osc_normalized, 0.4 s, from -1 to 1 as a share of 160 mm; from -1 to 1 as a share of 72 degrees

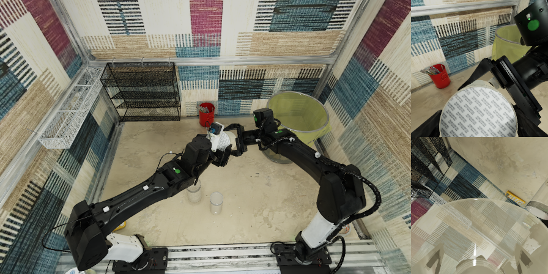R 367 -19 251, 15 92 -37, -79 -12 -60, 82. L 327 -1 305, 80 -51 -31, -55 -83 -5, 86. Camera -120 56 885, 63 -1 -78, -3 -100 -1

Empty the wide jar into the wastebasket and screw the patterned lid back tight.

[0.005, -0.004, -0.002, 0.000, 0.000, 0.000, 0.12, -0.001, 0.000, 0.000, 0.139, -0.078, -0.167, 0.04]
